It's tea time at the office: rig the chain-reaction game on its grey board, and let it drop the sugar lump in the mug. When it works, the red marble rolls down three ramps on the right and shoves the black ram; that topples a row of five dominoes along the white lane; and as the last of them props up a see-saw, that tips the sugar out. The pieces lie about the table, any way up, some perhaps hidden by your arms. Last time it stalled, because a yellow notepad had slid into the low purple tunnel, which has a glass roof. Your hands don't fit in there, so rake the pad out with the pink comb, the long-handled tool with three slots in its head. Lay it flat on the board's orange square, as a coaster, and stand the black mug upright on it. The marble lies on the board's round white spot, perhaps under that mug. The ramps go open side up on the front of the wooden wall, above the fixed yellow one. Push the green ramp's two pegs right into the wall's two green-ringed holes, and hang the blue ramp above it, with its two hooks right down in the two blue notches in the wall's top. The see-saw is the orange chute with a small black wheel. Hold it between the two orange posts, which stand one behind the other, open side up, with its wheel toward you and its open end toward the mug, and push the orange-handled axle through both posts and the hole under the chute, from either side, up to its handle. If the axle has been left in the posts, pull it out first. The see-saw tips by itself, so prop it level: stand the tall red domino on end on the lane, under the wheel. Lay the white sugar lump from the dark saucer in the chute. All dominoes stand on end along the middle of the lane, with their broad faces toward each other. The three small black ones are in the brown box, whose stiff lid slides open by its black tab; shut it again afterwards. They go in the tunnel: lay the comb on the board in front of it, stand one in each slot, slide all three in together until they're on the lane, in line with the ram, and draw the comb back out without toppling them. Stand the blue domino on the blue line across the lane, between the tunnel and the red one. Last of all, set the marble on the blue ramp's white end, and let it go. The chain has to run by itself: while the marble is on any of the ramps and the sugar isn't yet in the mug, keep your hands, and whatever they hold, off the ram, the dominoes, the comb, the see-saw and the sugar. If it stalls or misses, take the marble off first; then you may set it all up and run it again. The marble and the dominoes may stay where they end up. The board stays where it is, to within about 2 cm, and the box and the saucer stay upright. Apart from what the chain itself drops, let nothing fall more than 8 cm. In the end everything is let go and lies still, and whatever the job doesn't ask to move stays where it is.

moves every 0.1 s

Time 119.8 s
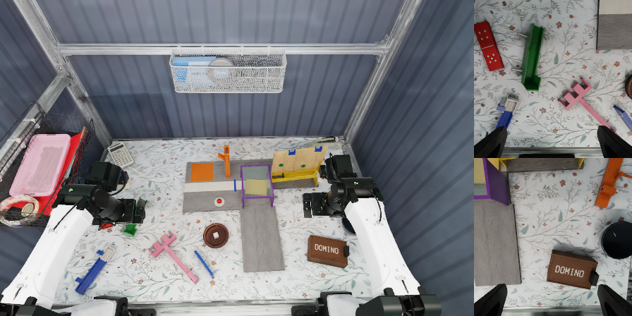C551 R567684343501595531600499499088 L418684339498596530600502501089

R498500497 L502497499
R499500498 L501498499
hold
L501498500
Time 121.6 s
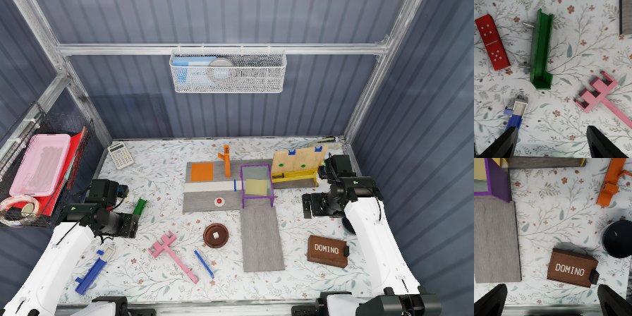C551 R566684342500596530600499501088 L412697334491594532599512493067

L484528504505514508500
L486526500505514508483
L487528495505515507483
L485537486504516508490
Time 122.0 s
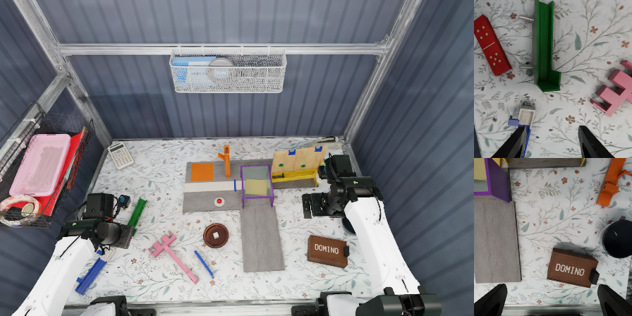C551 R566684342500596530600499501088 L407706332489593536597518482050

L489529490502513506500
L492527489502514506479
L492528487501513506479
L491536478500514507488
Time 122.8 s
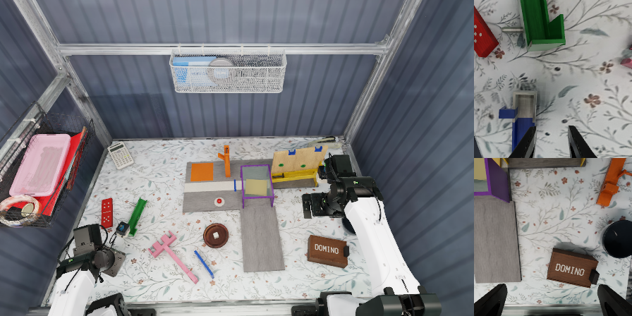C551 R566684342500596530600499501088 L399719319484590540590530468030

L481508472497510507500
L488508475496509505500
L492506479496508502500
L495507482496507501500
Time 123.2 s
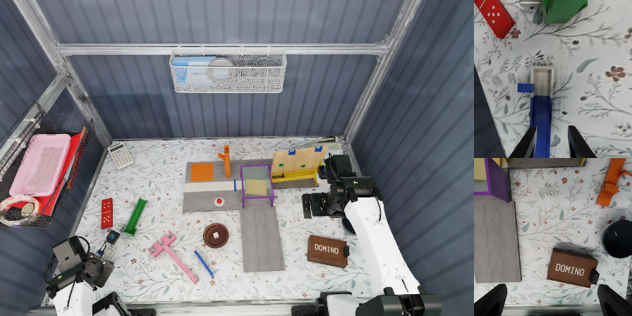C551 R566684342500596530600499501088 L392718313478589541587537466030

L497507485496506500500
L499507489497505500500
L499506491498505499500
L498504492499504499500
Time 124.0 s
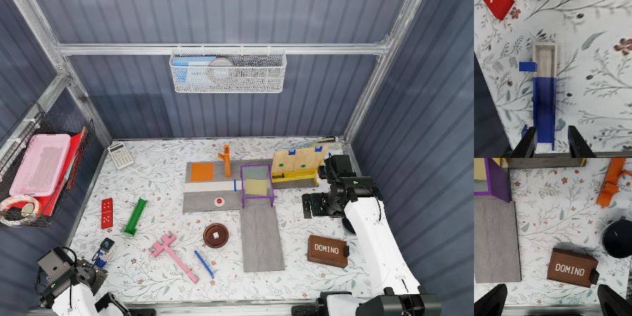C551 R566684342500596530600499501088 L388718307476589539585538464030

L502503499500503498500
L502503500
L502503500
L502503500
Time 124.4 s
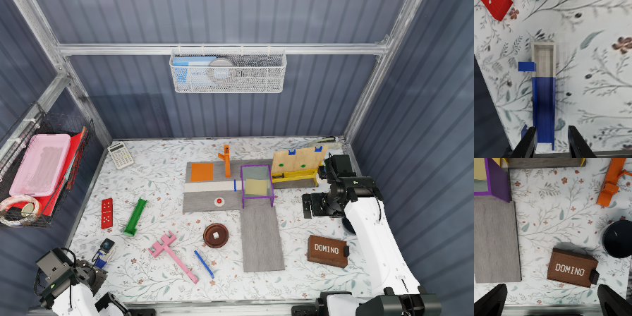C551 R566684342500596530600499501088 L389718307477589539585538463030

L502503500
L502503500
L502503500
L502503500
L502503500
L502503500
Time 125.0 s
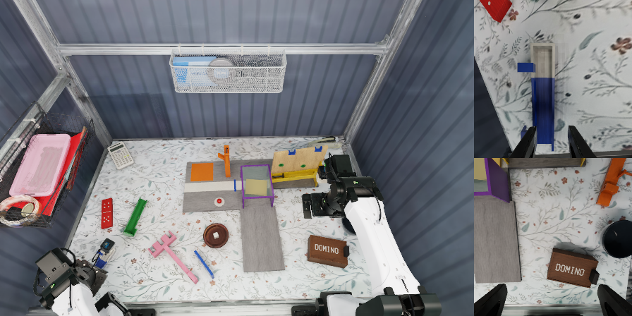C551 R566684342500596530600499501088 L389718307478589540585538463030

L501503500
L501502500
L501502499
L500502499
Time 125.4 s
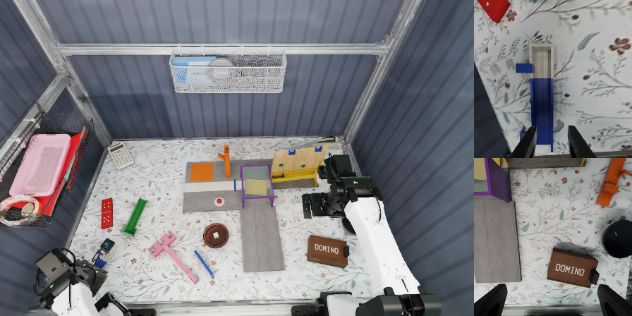C551 R566684342500596530600499501088 L389719307479589540585537462030

L500502499
L501502500
L501502500
L501502500
L501502500
L501502500
L499511502499500500500
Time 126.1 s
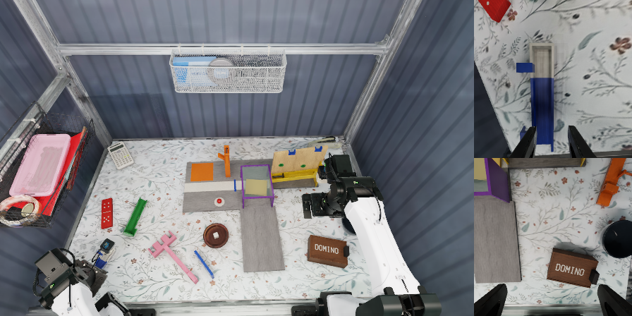C551 R566684342500596530600499501088 L389719307479589540585537462029

L497518505
L495524505498499501500
L494522505498498501500
L492512505499497503500
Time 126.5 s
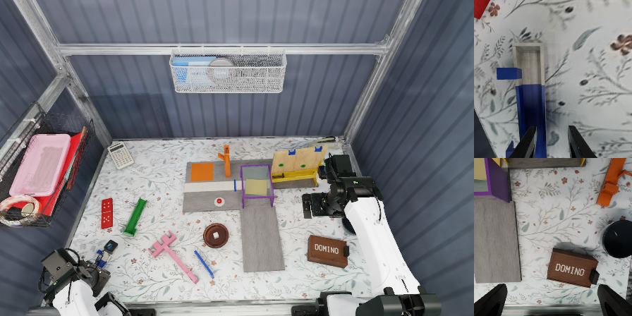C551 R566684342500596530600499501088 L389725308482591538585534460029

L490508505501497504500
L490508505501497504500
L491510503501497504500
L492511503500498503500
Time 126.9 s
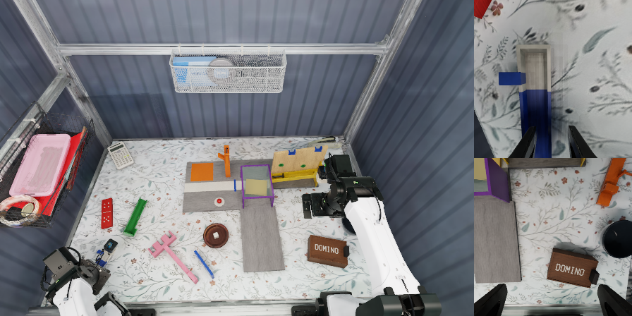C551 R566684342500596530600499501088 L387727310480590539585536461029

L493509502500498503500
L493508502500498503500
L494508502500498503500
L495507501500498502500
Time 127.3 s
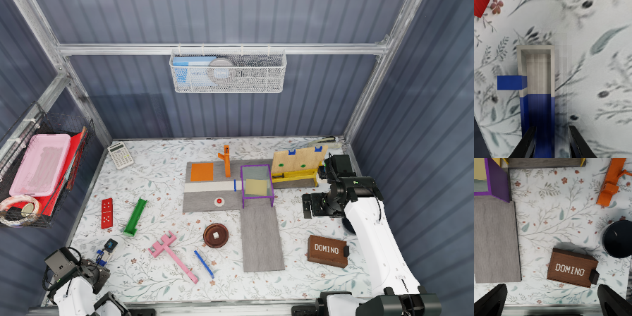C551 R566684342500596530600499501088 L386729311479589540584537461029

L496505499
L497503499
L498503498
L499503498
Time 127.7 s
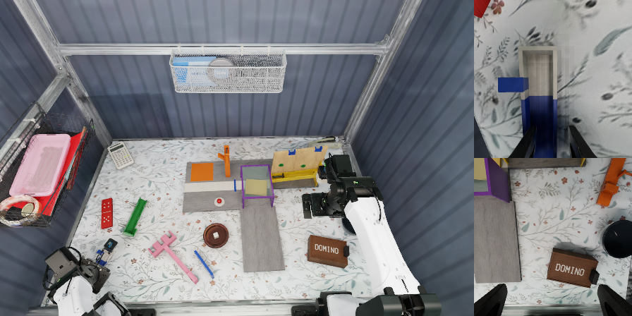C551 R566684342500596530600499501088 L386729312479589540584538462029

L498503497
L499503497
L499504497
L499503498
L499504497
L499504497
L499503497
L499503498
L500504497
L500504497
L499503497
L499504497
L500504497
L500504497
L499504497
L499504497
L500504497
L500503497
L499504497498498501471
L500504497498498501471
L499504497498498501488
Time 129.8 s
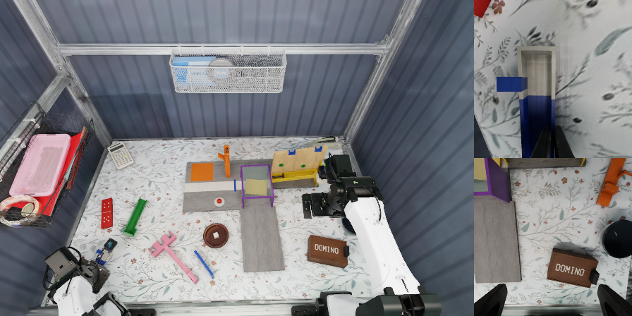C551 R566684342500596530600499501088 L386729312478589540584538462003

L499503497
L499504497
L499503497
R488490502505498507500 L499503497
R475481504510496513500 L499503497
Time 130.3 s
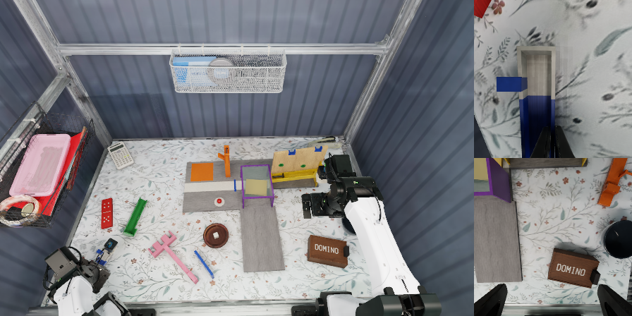C551 R565684342498595530600501501088 L386729312478589540584538462003

R476481504510496513500 L499503497
R471476505512494515491 L500488496499497501498
R468475506512494517491 L501474496499496501498
R468477506511493516495 L502468495499495500498
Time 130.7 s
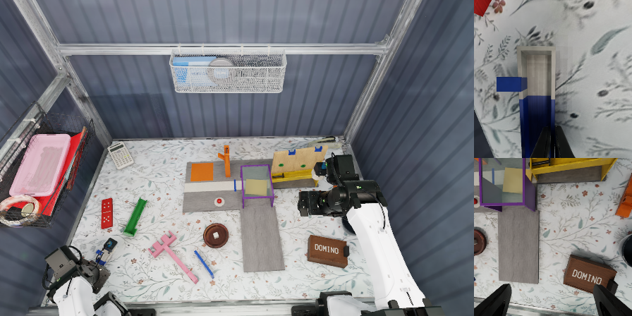C551 R559679343486592537599512506080 L386728311478590538585537462003

R461476504511492519489 L512472502501499497498
R455476503511491522489 L524485505501503492498
R463481502509492518494 L524495503500504491498
R462479503510492519489 L527496505500504491498
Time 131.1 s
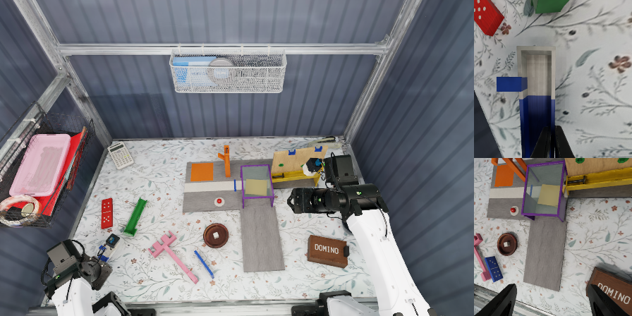C551 R548673344467583544594529516067 L391722312482590540585534460003

R461479503510492520489 L529493509502505491498
R468483502508493517494 L523491510503505493498
R466480501508492518489 L523489511504504493498
R464478502509492519489 L527486514505505493498
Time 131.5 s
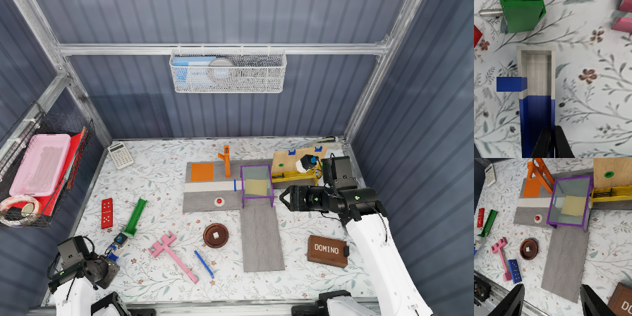C551 R539668345452574547588542525051 L399722314492592539584528453003

R457475501510490521487 L537482518507509492498
R455472500511490523492 L540479519508510491498
R457470502512490523495 L540478520507509490498
R458470502512490523500 L541478521506509490498
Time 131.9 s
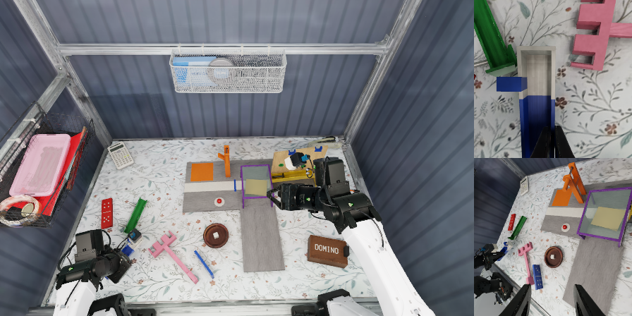C551 R526662345435559547576555536040 L412718319504589545578526442003

R468475502510492518500 L530482517505506492498
R470479506509493516500 L529479516506506493498
R469483510509494515500 L530475517507507495498
R472487510508495513500 L529474518508507496498
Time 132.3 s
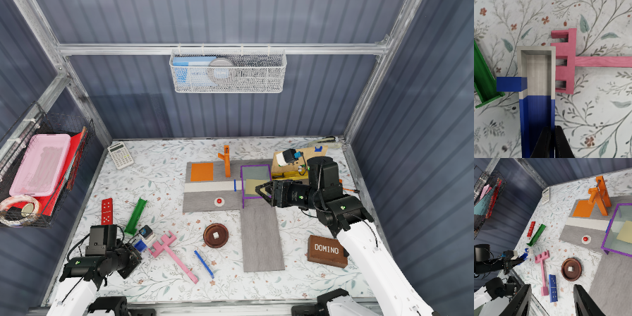C551 R518658347424546547565562544040 L423714321515588545572522434003

R474498509505496509500 L526469521509505497498
R477506508502496505500 L521466523510503498498
R477512507500496503500 L523460526512504498498
R483510506500497502500 L516467523511502498498
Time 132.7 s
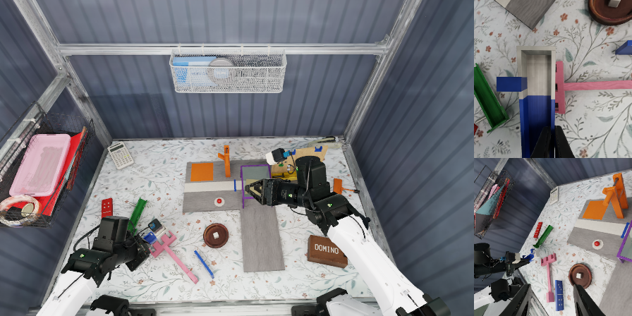C551 R511661349421543543560565546040 L431706325521585549566525429003

R491506504 L519468521511499496498
R496499503 L523468519510498493498
R497498502503500501500 L532462520511499491498
R498499501 L525464521510497491498
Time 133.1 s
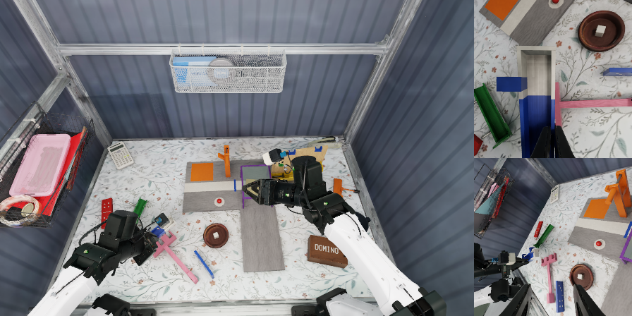C551 R509661350420543542560565546040 L439700328527581552565525428003

R498499501 L528467521509496488498
R498499501 L532471521507496486498
R498500501 L540471521507497484498
R498499501 L535471520507497485498
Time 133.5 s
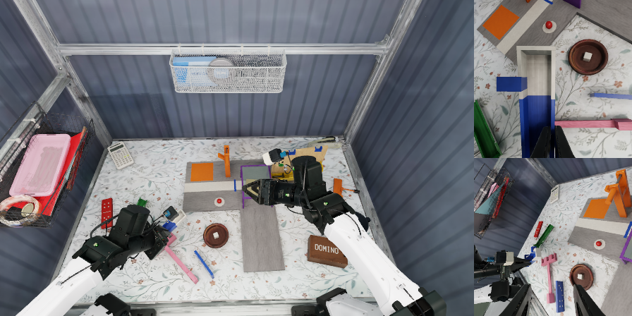C551 R509661350420543542560565546040 L449696331534578552567519428003

R498499501 L535467523510497484498
R498499501 L537464525511497483498
R498499501 L542462526512498481498
R498499501 L533465523511498484498
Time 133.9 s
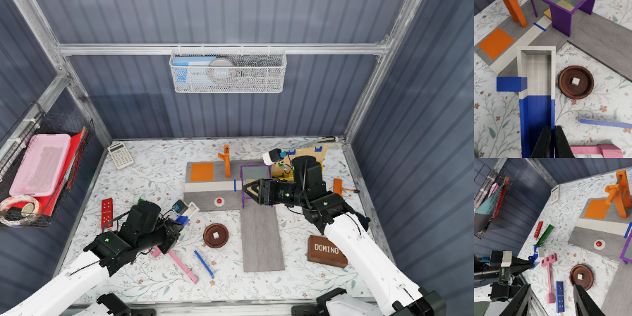C551 R509661350420543542560565547040 L459693334543572555569513429003

R498499501 L534463523512498483498
L537460523512499482498
L544458523513501481498
L534461521512500484498
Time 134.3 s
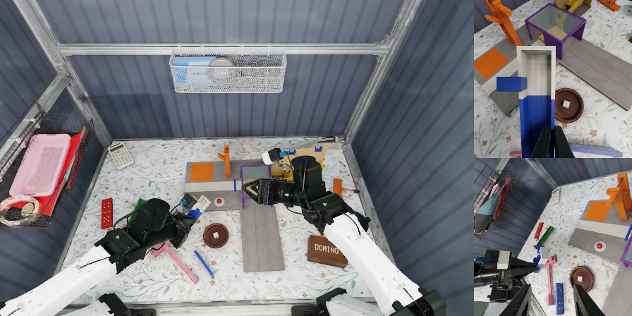C551 R509661350420542543559565548040 L469689338552563557570508429003

L536459519512501483498
L538458518511501482498
L541459518510502482498
L537460516510501483498
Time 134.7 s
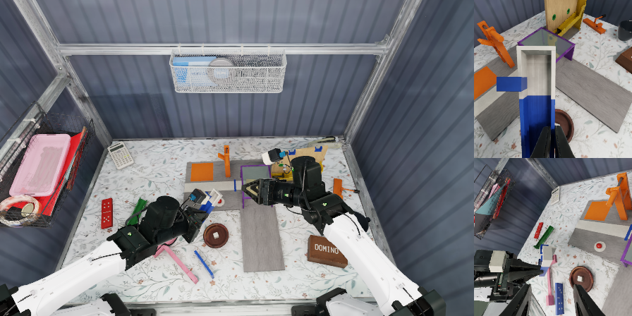C551 R509661350420542543560565548040 L479685341559555558569503427003

L532465516508501485498
L528470514507501488498
L524474514506501490498
L521477512506502491498
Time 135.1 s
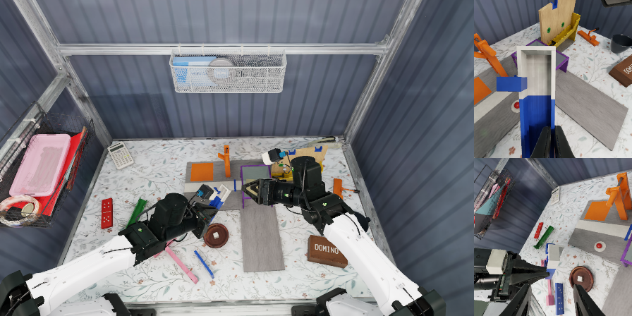C551 R509661350420542543560565548040 L486683343563551558568500427003

L518478510506502492498
L517478509505502492498
L517477509505502492498
L518477509505502492498
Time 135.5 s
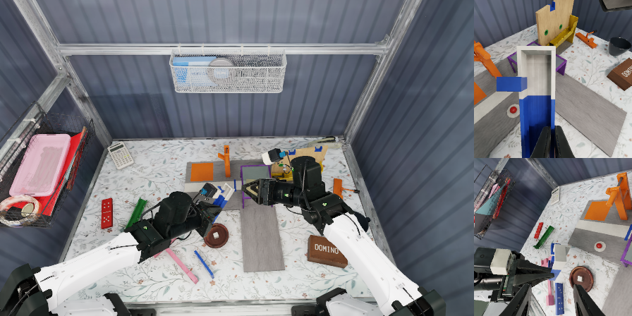C551 R509661350420542543560565548040 L489683344565550557567498426003

L517478508505502493498
L514478507505501494498
L511478506506501494498
L509478506506501494498
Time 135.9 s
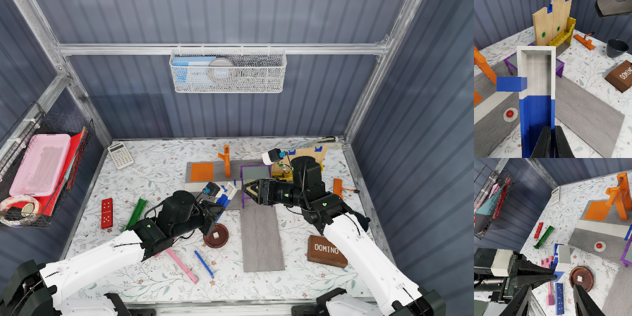C551 R509661350420542543560565548040 L491683345566550557567497425003

L508479506506500494498
L507480506505500494498
L507480506505500495498
L506481506505500495498
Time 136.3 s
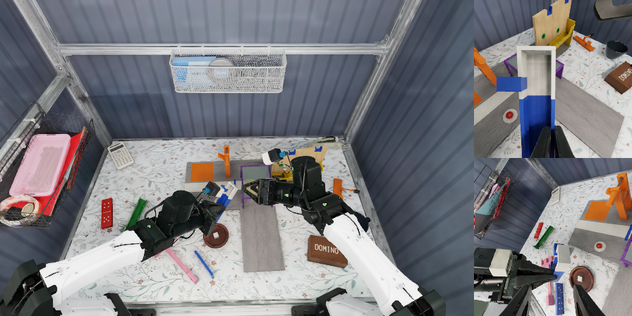C551 R509661350420542543559565548040 L491683345566549557567497425003

L506481506505500495498
L506481506505500495498
L506481506505500495498
L506481506505500495498
L506481506505500495498
L506482505505500495498
L505487504504500497498
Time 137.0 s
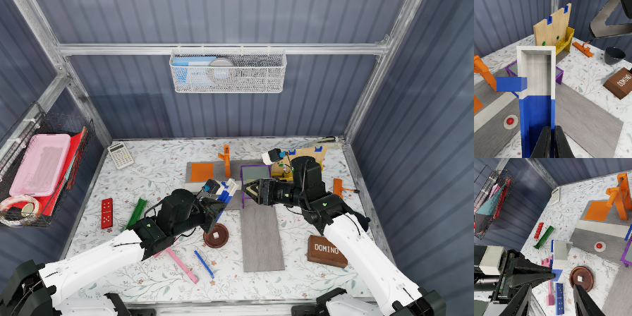C551 R509661350420542543559565548040 L492679346568545559566497425003

L503493502
L501497501
hold
hold
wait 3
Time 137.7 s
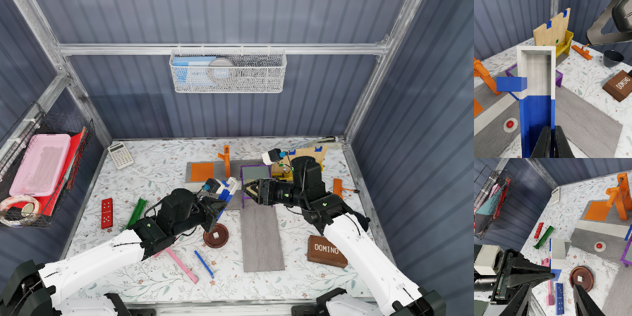C551 R509661350420542543559565548040 L493678346568544559566497425003

hold
hold
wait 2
R492506505500501501500
R485511510
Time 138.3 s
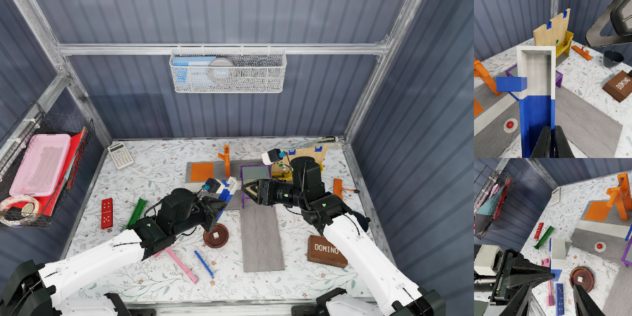C551 R508662350420541543559565548040 L493678346568544559566497425003

R484512512500502502500
R485512515
R487509515500503501500
R487506514
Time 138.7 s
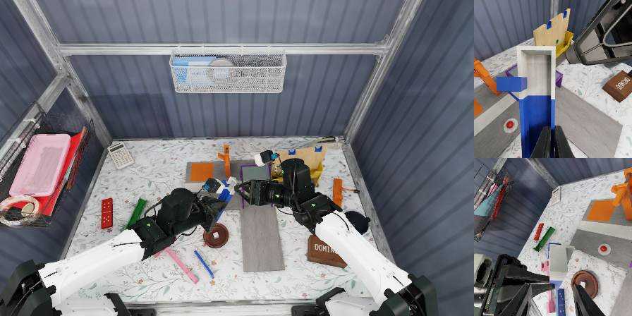C551 R503665352420541543559566547040 L493678346568544559566497425003

R490505512
R492505511
R493505509
R492507508499500500500
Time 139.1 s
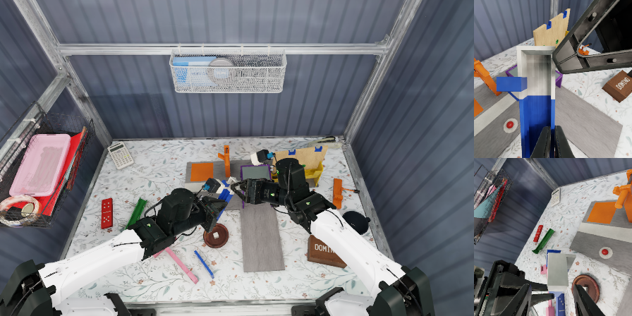C551 R501666354420541544559566547040 L493678346568544559566497425003

R491508507
R492510507
R493506505
R496503505
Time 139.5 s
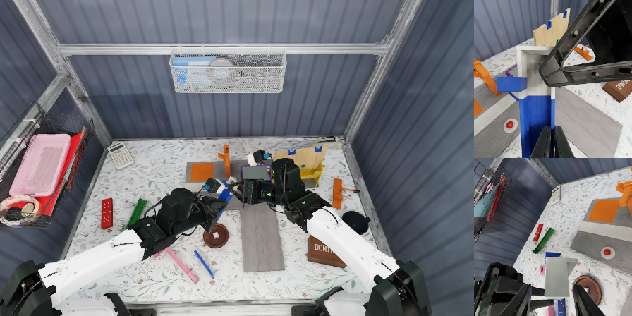C551 R499668355420541543559566547040 L493678346568544559566497425003

R498503505
R499504505
R499504504
R499504504
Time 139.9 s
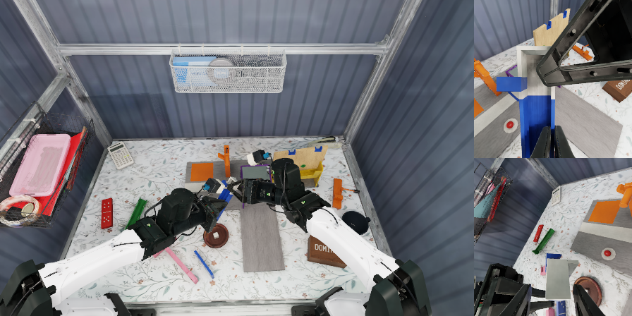C551 R499668355419541543559566547040 L493678346568544559566498425003

R499504504
R499503503
R499503503
R499503503
R499503503
R499503503
R499503503
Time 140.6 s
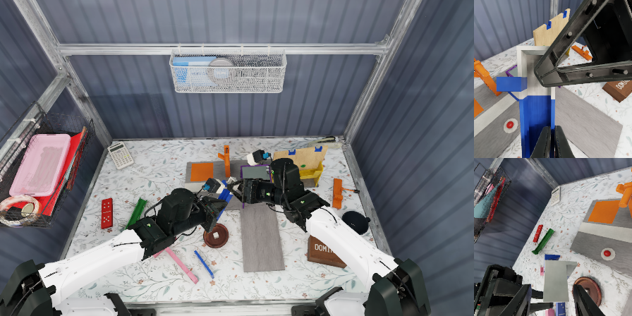C551 R498669355420541543559566547040 L493678346568544559566498425003

R500502502
hold
hold
hold
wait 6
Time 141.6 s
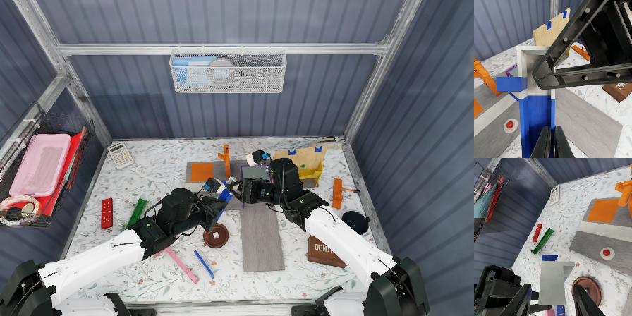C551 R498669356420542543559566546040 L493678346568544559566498425003

R500499501500500500460
R500499500500500500460
R500499501500500500482
R500499500500500500482
R500499500500500500482
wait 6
L500500500500500500523
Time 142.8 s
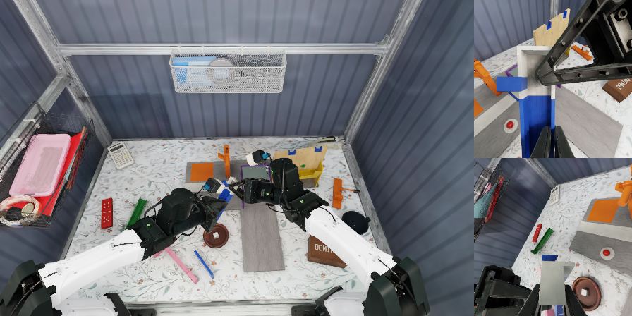C551 R498669356420542543559566546019 L493678346568543559566498425005

L500500500500500500523
L500501500499500500517
L500502500
L499502500
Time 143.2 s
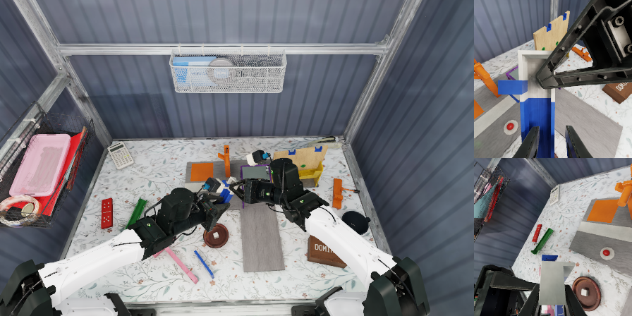C551 R498669356420542543559566546019 L493677346568543559566498425025

L499503499
L487503490497500502500
L475501481496500503500
L471500477496500504500
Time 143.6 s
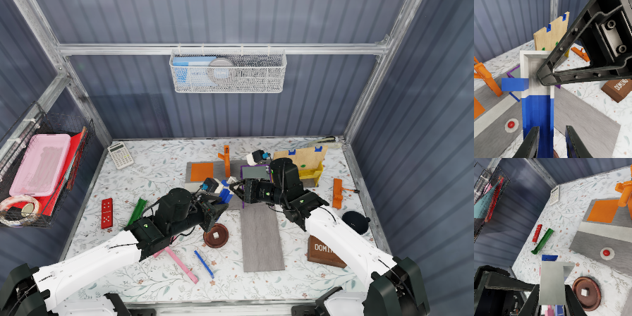C551 R498669356420542543559566546019 L491674344569542559566498425025

L472495475497500502500
L475496479498500502500
R513494504499502505490 L481507485496500503500
R527489507498504511490 L486514490495500504500
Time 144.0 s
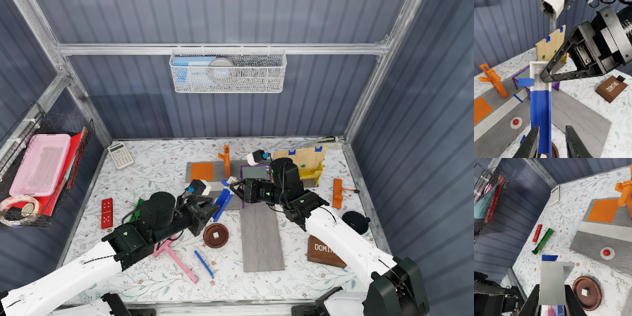C551 R500669357420541544559567545019 L486667339570538560566498425025

R536485508498505515490 L490520494495500504500
R540488508498506516490 L492521495495500504500
R536492506498505515490 L493519496495500504500
R536497507498505515490 L493517496496500503500
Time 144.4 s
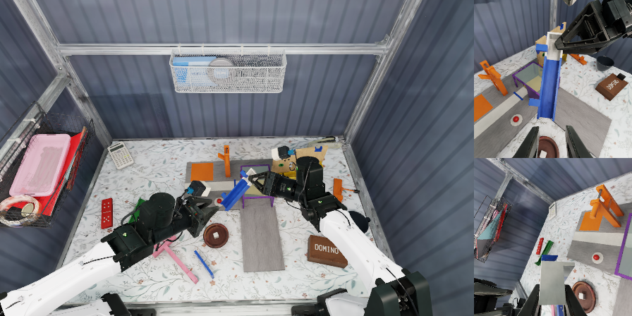C551 R514667362421532552554576536019 L486668339570539560566498425025

R527498504498503512490 L493516496496500503500
R526501505497503511490 L493516496496500503500
R526503508497503511490 L493515496496500503500
R531509510495504511490 L493515496496500503500
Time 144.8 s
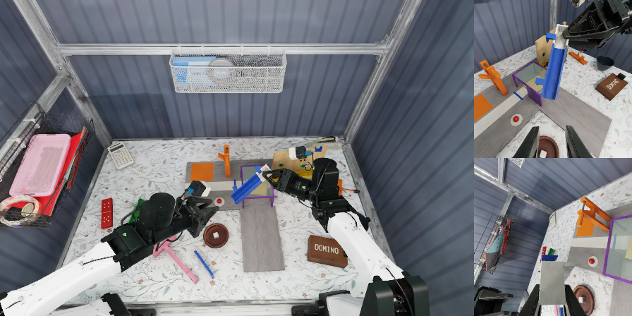C551 R525667366422526557548583528019 L486668339570539560566498425025

R526512509495504509490 L493515496496500503500
R527511509495504509490 L493515496496500503500
R529509509496504510490 L493515496496500503500
R535508511496506511490 L494513497496500503500
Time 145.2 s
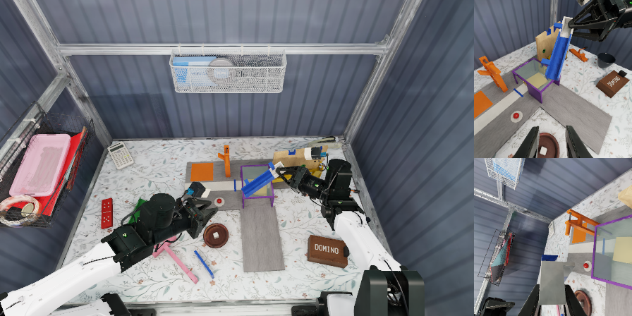C551 R536669371426523563543588520019 L485670339569542559566498425025

R527508508497504508490 L496508497
R525507507497504509490 L498503498
R528506508497504509490
R535508510496506511490
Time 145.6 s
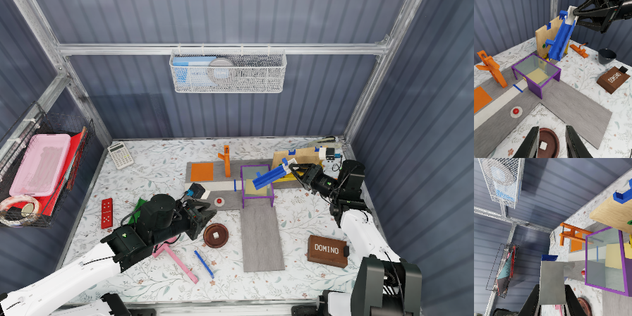C551 R547670375430519569537592513019 L484672338568544559566497425025

R529509508497505509490
R526504508498504509490
R527500509499504509490
R534498513499506509490
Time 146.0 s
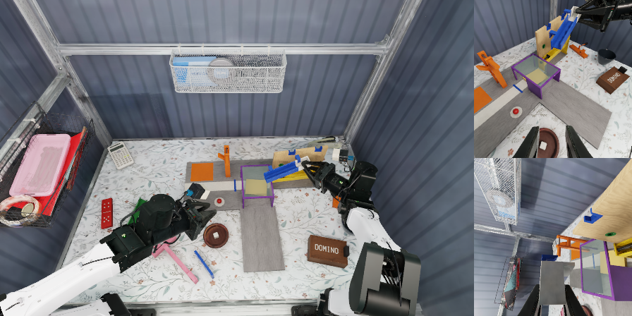C551 R558672379434515574529595506019 L484672338568544558566497425025

R531496512500506507490
R530495513500506507490
R529496513500506508490
R531500514499507509490
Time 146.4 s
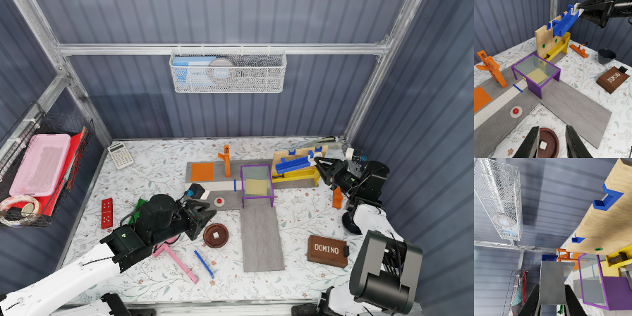C551 R569672383440513579522597501019 L484672338568544558566497425025

R530502512498507508490
R518499507500504505490
R511499508500502503490
R507502510501501502490
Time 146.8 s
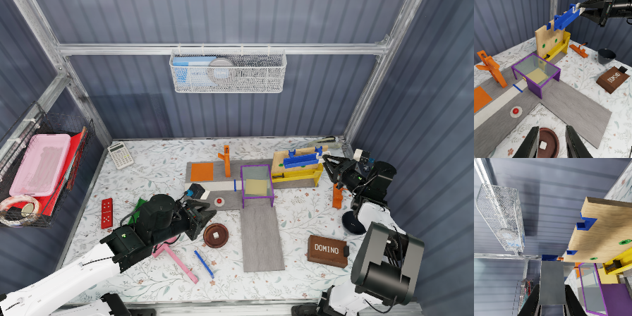C551 R575673386444511582516599498019 L484672338568544558566497425025

R508506512500501502490
R507508510499502502490
R507505509
R507503508501502500490
